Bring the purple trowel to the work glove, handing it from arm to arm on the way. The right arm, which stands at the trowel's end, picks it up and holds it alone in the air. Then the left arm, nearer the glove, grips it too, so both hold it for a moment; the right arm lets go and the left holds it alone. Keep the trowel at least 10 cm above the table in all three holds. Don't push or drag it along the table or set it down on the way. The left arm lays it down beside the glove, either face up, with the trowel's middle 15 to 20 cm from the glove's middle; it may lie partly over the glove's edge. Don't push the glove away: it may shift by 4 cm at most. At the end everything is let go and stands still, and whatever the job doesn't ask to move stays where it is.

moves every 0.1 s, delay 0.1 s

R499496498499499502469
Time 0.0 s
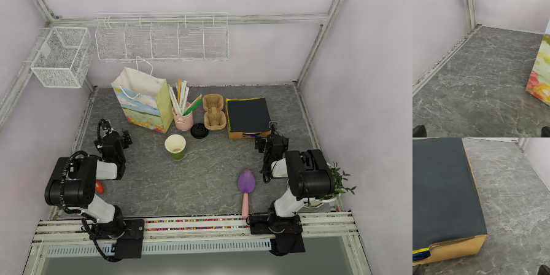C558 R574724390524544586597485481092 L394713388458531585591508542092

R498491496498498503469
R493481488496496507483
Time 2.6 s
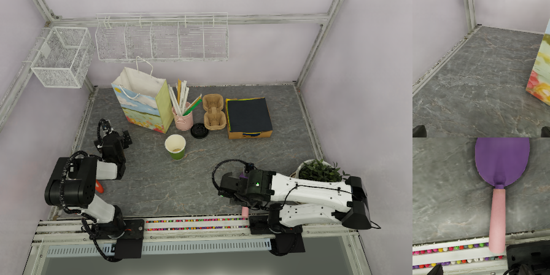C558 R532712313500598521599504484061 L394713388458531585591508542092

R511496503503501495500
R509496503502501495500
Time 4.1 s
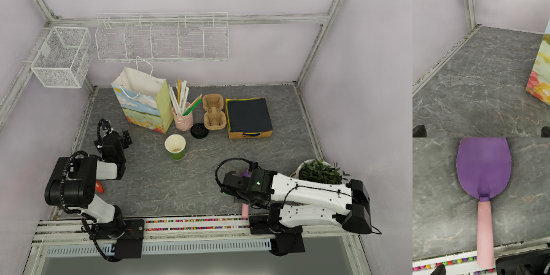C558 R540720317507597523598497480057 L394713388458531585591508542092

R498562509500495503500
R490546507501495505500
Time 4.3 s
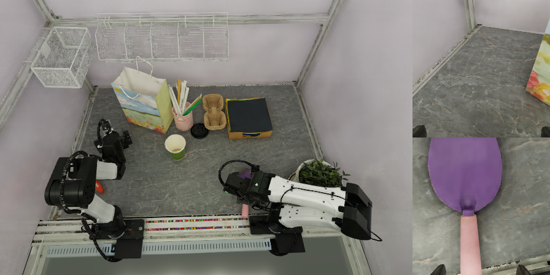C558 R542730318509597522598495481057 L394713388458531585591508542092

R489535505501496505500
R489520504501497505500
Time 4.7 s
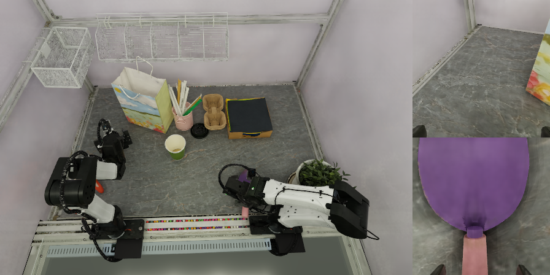C558 R540736319505597524599499484057 L394713388458531585591508542092

R501508498
R503508497
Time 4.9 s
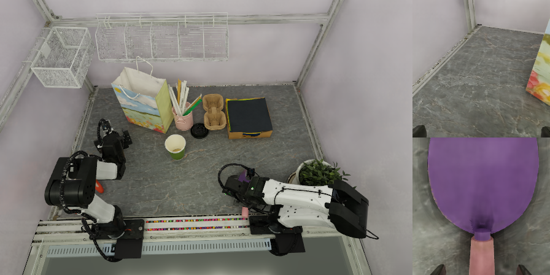C558 R539736320504597524599500484057 L394713388458531585591508542092

R504508497
R503507497
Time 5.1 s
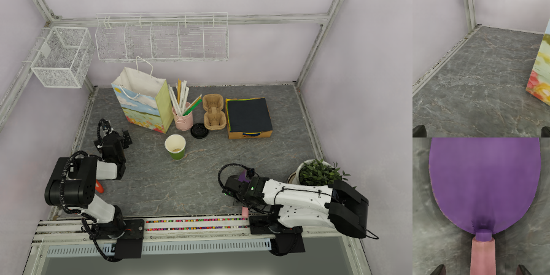C558 R539737320504597524599500484057 L394713388458531585591508542092

R502505497
R500503498
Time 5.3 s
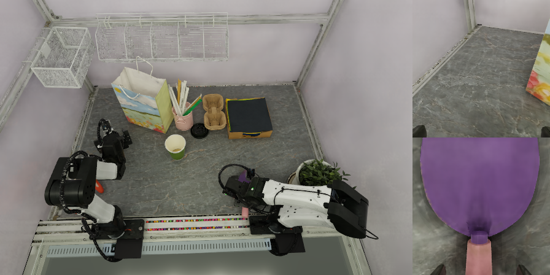C558 R540738319505597524599499484057 L394713388458531585591508542092

R500502498
hold
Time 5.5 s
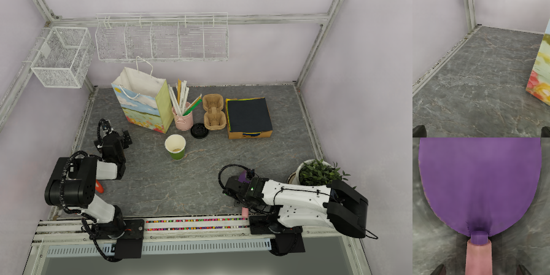C558 R540738319505597523599499485057 L394713388458531585591508542092

hold
hold
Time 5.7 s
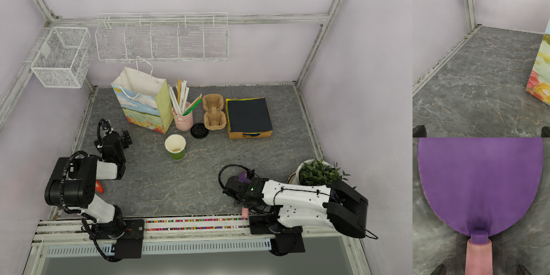C558 R540738319505597523599499485057 L394713388458531585591508542092

hold
R501500500500500500460
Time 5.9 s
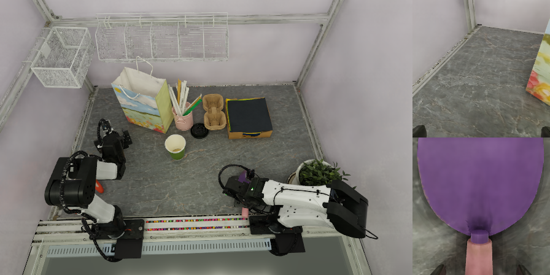C558 R540738319504597523599499485057 L394713388458531585591508542092

R501500500500500500460
R501500500500500500462
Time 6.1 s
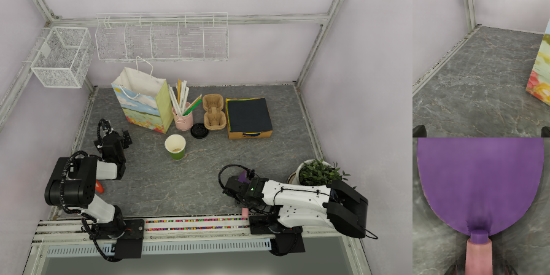C558 R540738319504597523599499485021 L394713388458531585591508542092

R501500500500500500480
R501499500500500500481
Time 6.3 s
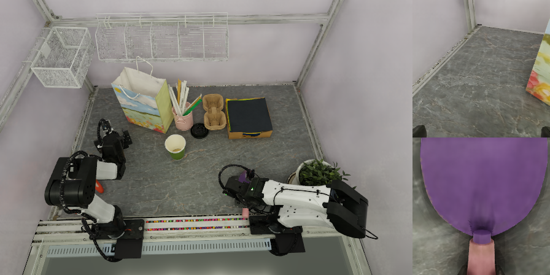C558 R540738319504597523599499485021 L394713388458531585591508542092

R501499500500500500481
hold
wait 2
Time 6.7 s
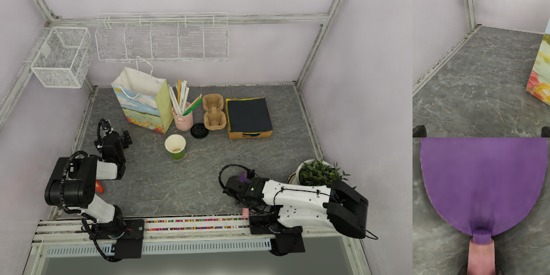C558 R540738319504597523599499485021 L394713388458531585591508542092

hold
hold
R499489500 L502492497502502497473
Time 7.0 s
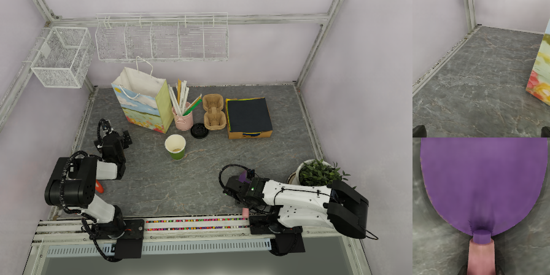C558 R540738319504597523599499485021 L394713388458531585591508542092

R499479500 L505484494503504494473
R496458503500502506490 L515469488507510487486
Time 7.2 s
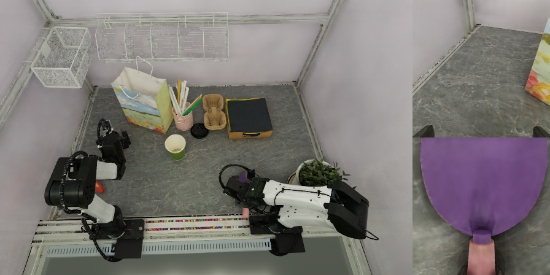C558 R540737319504597523599500485021 L395712387460532586591506540065

R493440505499504510490 L524457483510514481500
R489434509498507519490 L535460479509519476500
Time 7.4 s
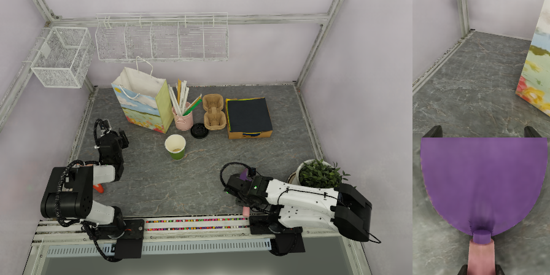C558 R539729320499597523598505482021 L398703385467527591594497535065

R489439509495507525490 L543470478506522473500
R488449510494506528490 L548486479502524471500
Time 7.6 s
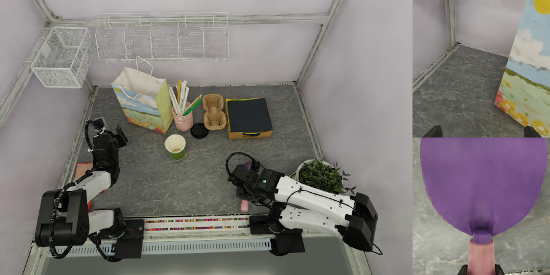C558 R537719323488596524595518475021 L403693382479521596596484524065

R482453512495503531490 L551495479499525470500
R472454516498499535490 L553497480497526469500
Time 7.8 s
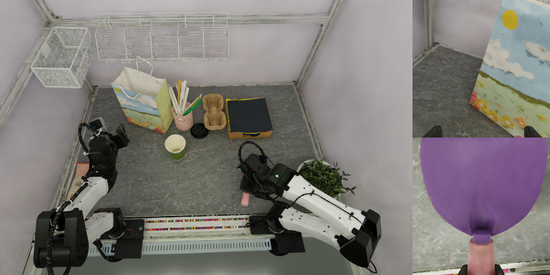C558 R537713325477595522590529466021 L409690379493521598595471513065

R466453521501497538490 L555494480497526469500
R460453526506495541490 L556492479497527469500
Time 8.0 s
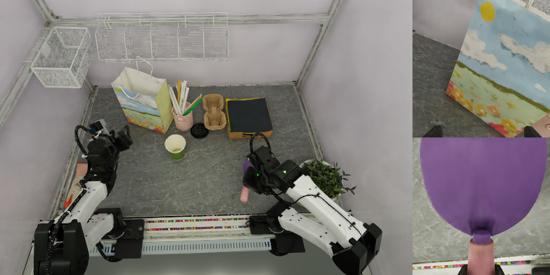C558 R536709327465591520583541461021 L416689377507520598590457502065

R456450532510494542490 L557492479497528470500
R453448536514492543490 L556493478495528471500
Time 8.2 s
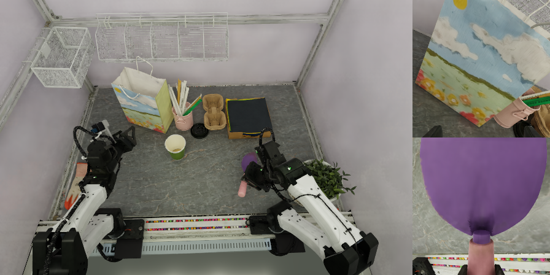C558 R532705331450584522573555459021 L424687374522518596583445491065

R453449539516491543490 L556492478494529471500
R453453541518490542490 L556489477494529472500
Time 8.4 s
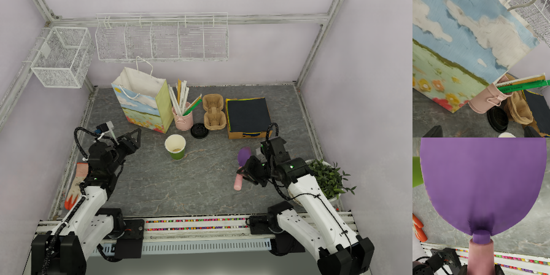C558 R526699336435571526561570463021 L432688371538518591573433483065

R454456540519490541490 L555486476494529473500
R455456540521490538490 L556485475494530474500
